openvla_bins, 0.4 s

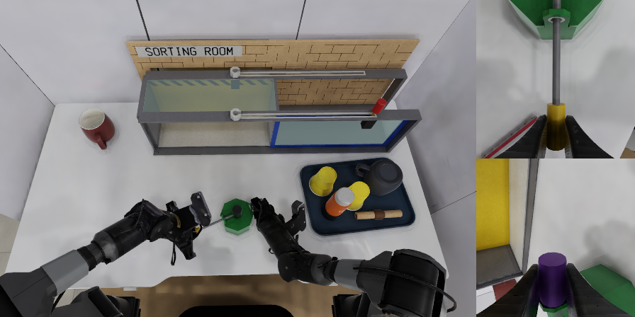R 52 127 828, -35 -49 80, 20 79 57, 19. L -119 191 787, 25 33 91, 42 81 -40, 13. Camera 868, 1 -45 -89

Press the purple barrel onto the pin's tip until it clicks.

128 128 128 128 128 128 14 136 125 129 128 128 128 0
